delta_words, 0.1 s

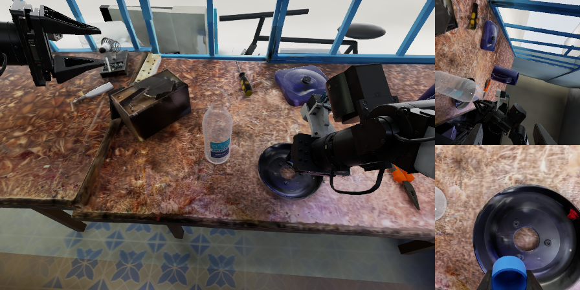R 165 396 241, -21 90 38, 97 23 -1, 29. L -204 199 341, 85 30 43, 21 -95 25, 48. Camera 486, 0 81 58, 100 0 0

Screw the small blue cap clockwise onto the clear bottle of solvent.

R left 37 up 48 away 33 tipaway 13 ccw 2 tipleft 20 close 11 L right 31 up 10 away 4 tipnear 4 cw 7 tipright 9 close 1
